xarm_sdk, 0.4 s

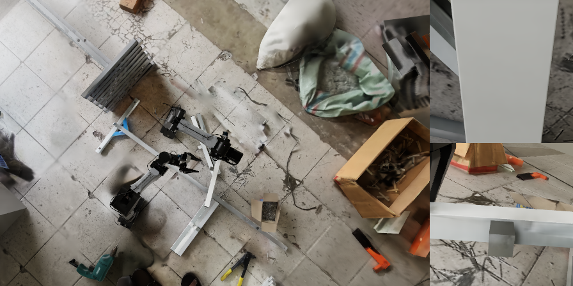R 255 134 192, 98 19 -4, 19 -94 29, 59. L 338 231 177, 2 -23 -97, 98 17 -2, 24. Camera 326 233 1392, -3 4 -100, 91 42 -1
right.set_servo_cartesian([254.8, 134.4, 192.4, 97.5, -72.8, 93.6])
right.set_gripper_position(531)
left.set_servo_cartesian([337.7, 231.2, 176.5, -179.0, 13.1, 100.1])
left.set_gripper_position(219)

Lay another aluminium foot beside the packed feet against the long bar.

right.set_servo_cartesian([254.4, 132.9, 199.6, 92.0, -74.4, 99.0])
right.set_gripper_position(542)
left.set_servo_cartesian([336.1, 225.1, 191.5, -179.8, 14.7, 101.3])
left.set_gripper_position(0)
